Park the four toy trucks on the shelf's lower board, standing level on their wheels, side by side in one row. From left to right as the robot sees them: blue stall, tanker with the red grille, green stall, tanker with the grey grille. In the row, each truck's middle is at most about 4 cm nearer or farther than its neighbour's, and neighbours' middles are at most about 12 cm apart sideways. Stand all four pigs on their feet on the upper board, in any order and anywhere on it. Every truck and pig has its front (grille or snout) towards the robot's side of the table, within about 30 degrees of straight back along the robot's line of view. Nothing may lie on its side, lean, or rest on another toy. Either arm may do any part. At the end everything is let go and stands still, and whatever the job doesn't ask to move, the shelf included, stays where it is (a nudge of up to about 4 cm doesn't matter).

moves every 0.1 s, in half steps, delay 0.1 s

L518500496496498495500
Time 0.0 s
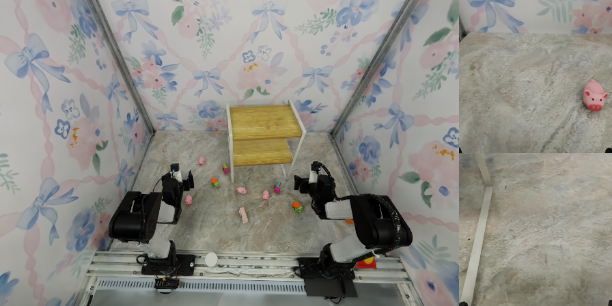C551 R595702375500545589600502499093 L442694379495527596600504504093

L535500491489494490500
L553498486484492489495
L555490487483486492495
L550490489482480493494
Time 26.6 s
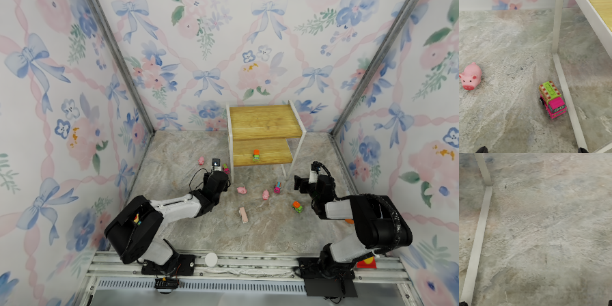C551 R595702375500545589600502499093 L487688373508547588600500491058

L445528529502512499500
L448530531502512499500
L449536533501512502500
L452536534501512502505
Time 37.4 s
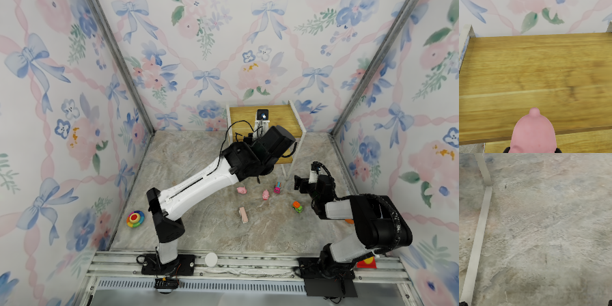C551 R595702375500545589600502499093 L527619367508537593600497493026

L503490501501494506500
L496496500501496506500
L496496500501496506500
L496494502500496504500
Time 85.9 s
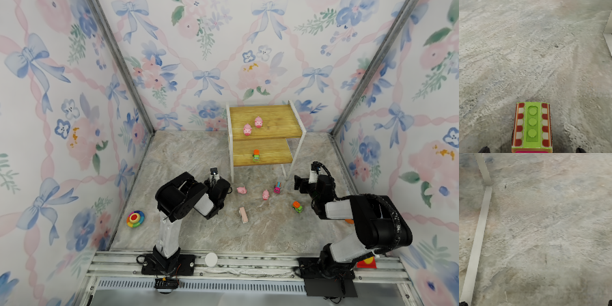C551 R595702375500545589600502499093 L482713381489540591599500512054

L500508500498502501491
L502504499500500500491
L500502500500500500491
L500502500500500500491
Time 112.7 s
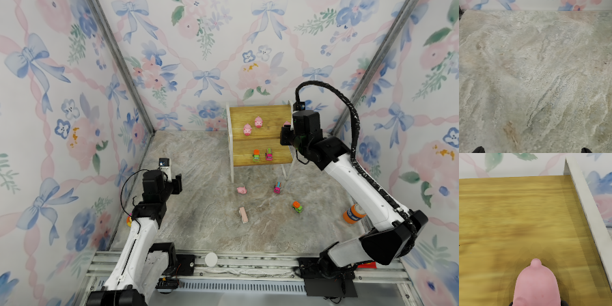C551 R559630385500547588600500500028 L441673361503550586600500497062

R498504501
R500504500
hold
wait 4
R500502500500500500528
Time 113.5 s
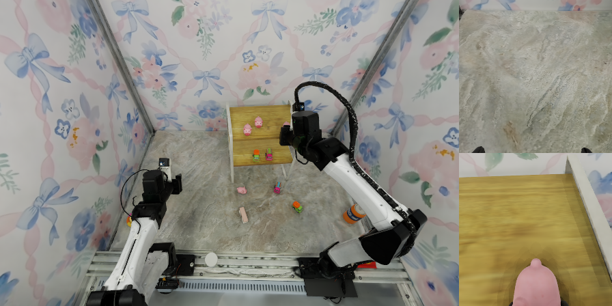C551 R558630385500547588600500500028 L441673361503550586600500497062

R500502500500500500528
R500502500500500500517
hold
hold
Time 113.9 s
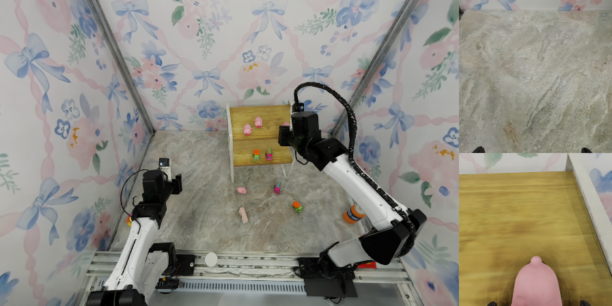C551 R559631385500547588600500500055 L441673361503550586600500497062

hold
R501484493
R501472487
R499460468
R499446448
R503442427
R505440406
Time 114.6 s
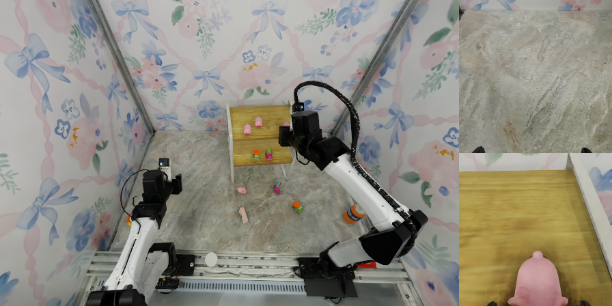C551 R558630383500549587600498501055 L441673361503550586600500497062

R508450398504498505500
R509468402502494504500
R502516429496484502500
R489558455493474499500
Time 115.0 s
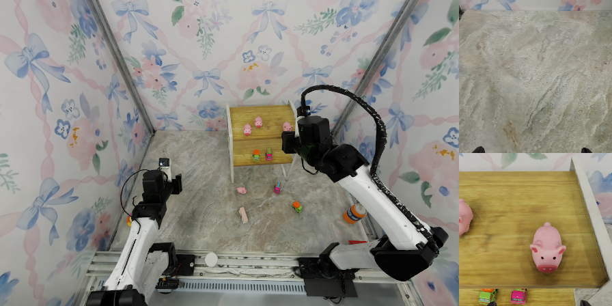C551 R557623369495547588600500506055 L441673361503550586600500497062

R475580483490466498500
R466572502496460500500
R464554512502458504500
R460544509504456505500
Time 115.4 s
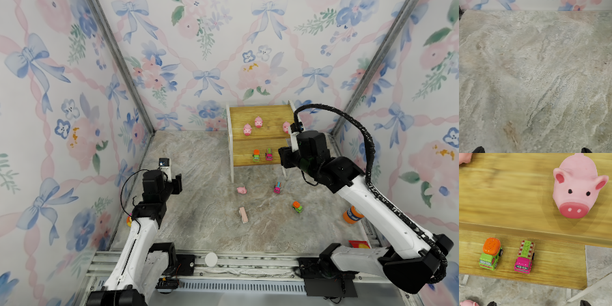C551 R555640366485556582598498520055 L441673361503550586600500497062

R454538505507452506500
R453536503510452507500
R455540498510452507505
R454542494510452507505
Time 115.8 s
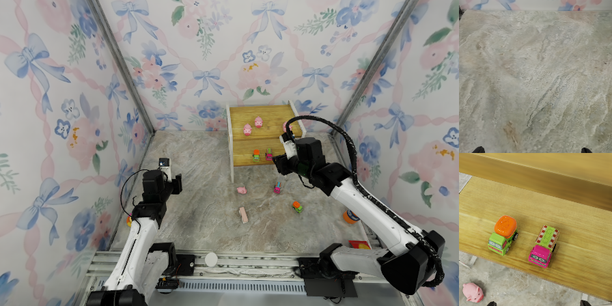C551 R551653368470559575592499538056 L441673361503550586600500497062

R454542490512452508500
R453544488512452508500
R454548485512452508500
R454548485512452508500
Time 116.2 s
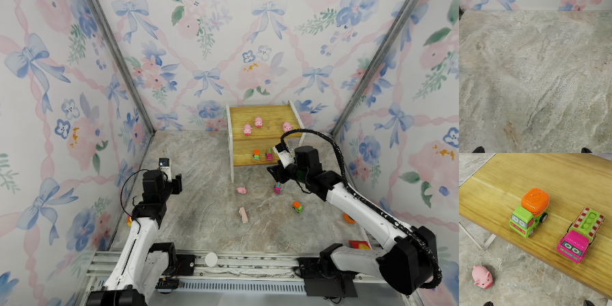C551 R547666366454559567582500557060 L441673361503550586600500497062

R456552484512452508500
R456554484513452510500
R458554484513452510500
R458554484514450511500
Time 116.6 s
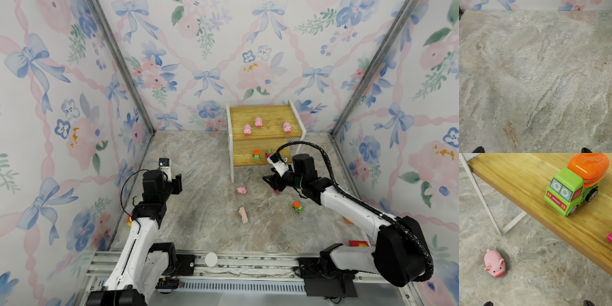C551 R543677363442558557571501571060 L441673361503550586600500497062

R460552483514450511505
R461548482515452513505
R469526485514464511500
R471518484514466511500
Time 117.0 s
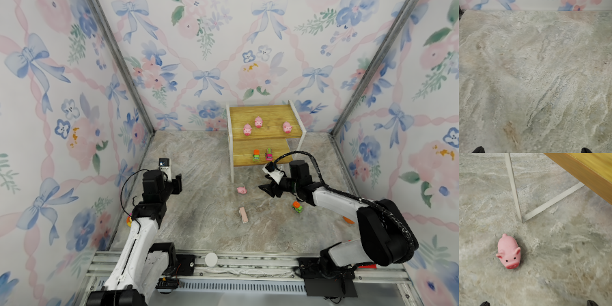C551 R538691361429555543553502585064 L441673361503550586600500497062

R473514488511470510500
R477520486508472509500
R482526484503476507500
R484520483503478507500
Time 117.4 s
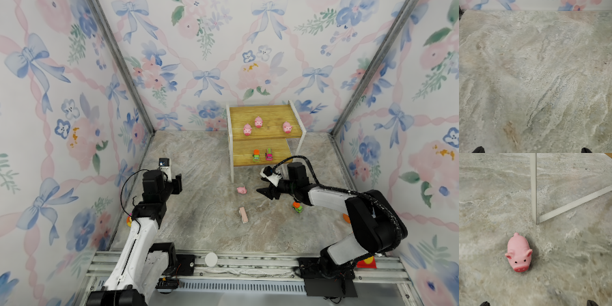C551 R536696360422551537543499591064 L441673361503550586600500497062

R487514486503480507500
R487512486502482505500
R492508486501486506500
R492508486498486505500
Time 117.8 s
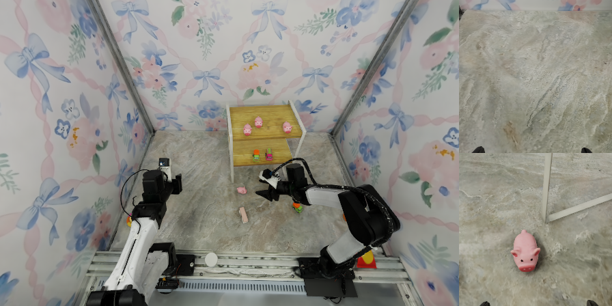C551 R534699359419549532536498593064 L441673361503550586600500497062

R492512486498486505500
R491516484497486503500
R490512487497488503500
R493504488498492505500
